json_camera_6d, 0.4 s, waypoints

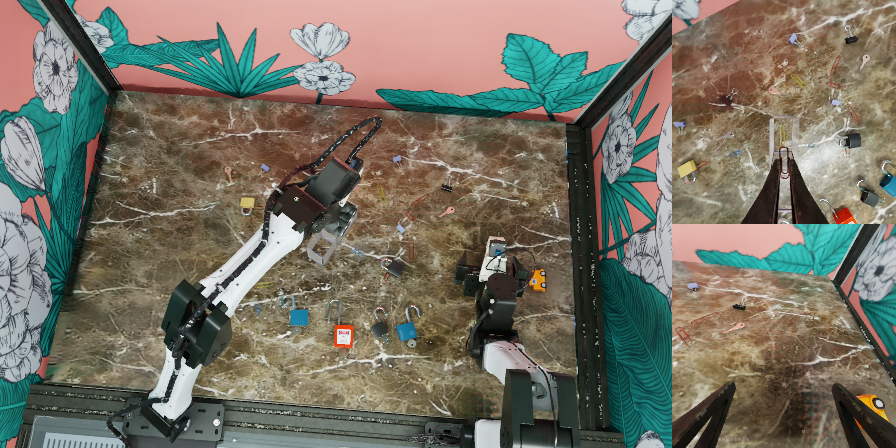R 328 74 1199, 19 -64 75, 98 12 -14, 97. L 4 -30 1157, 25 -3 97, 84 51 -20, 9. Camera 1226, 0 -30 -95
{"right": {"position": [0.328, 0.074, 1.199], "rotation": [-0.004, -0.761, -0.649, 0.982, 0.118, -0.145], "gripper": 0.097}, "left": {"position": [0.004, -0.030, 1.157], "rotation": [0.487, -0.859, -0.157, 0.837, 0.511, -0.198], "gripper": 0.009}}

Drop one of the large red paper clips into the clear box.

{"right": {"position": [0.328, 0.074, 1.199], "rotation": [-0.004, -0.760, -0.650, 0.982, 0.119, -0.145], "gripper": 0.097}, "left": {"position": [0.003, -0.029, 1.156], "rotation": [0.486, -0.860, -0.157, 0.837, 0.509, -0.201], "gripper": 0.006}}
